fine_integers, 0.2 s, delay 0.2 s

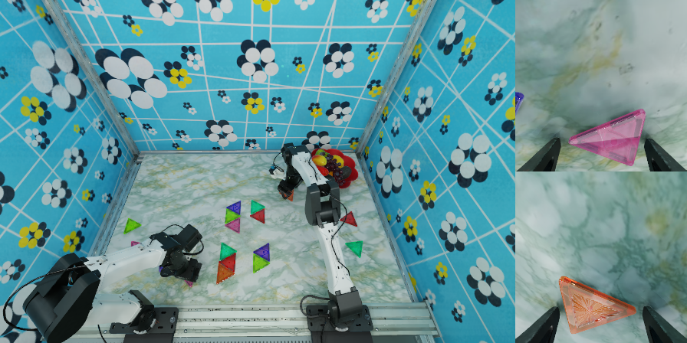R 493 -201 14, -2 0 -100, 76 -65 -2, 77. L 140 206 15, -1 1 -100, -21 -98 -1, 78. Camera -116 -49 898, 64 -1 -77, -1 -100 0
49300,-20132,1375,-28427,-13206,347,7699,13998,20596,1455,-31178,3304,169,7754

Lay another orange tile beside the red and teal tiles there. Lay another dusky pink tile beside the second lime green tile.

49345,-20089,1670,-28420,-13199,185,5020,13976,20611,1450,-31176,3314,170,4978
